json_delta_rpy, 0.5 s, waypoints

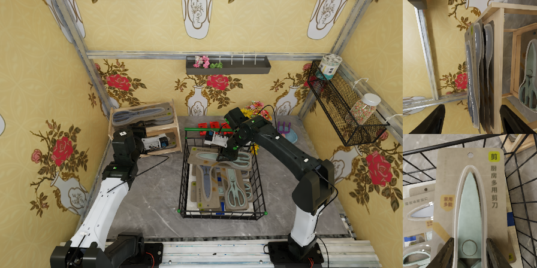R 328 -23 192, 6 48 -88, 97 -22 -5, 38. L 385 287 292, 96 -3 -28, -28 0 -96, 67. Camera -127 57 884, 64 0 -77, -1 -100 0

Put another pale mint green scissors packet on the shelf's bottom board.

{"right": {"position": {"x": -11.7, "y": 12.5, "z": 56.1}, "rotation": {"roll": 1.4, "pitch": -3.2, "yaw": -16.6}, "grip": 0.00}, "left": {"position": {"x": -43.7, "y": -55.0, "z": -22.7}, "rotation": {"roll": 0.3, "pitch": -3.9, "yaw": -14.6}, "grip": 0.75}}
